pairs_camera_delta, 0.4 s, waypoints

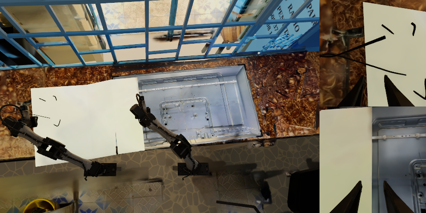R -122 19 1587, -16 -32 93, 99 -9 14, 46. L -836 78 1564, -8 -32 94, 99 -12 5, 43. Camera 1656, 5 -25 -97

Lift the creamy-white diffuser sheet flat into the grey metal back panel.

R: position x=-11 y=+15 z=+11 rotation rx=+0.6 ry=-1.1 rz=-0.1 grip=+1 | L: position x=+4 y=+43 z=+1 rotation rx=+1.7 ry=+2.2 rz=-3.5 grip=+1
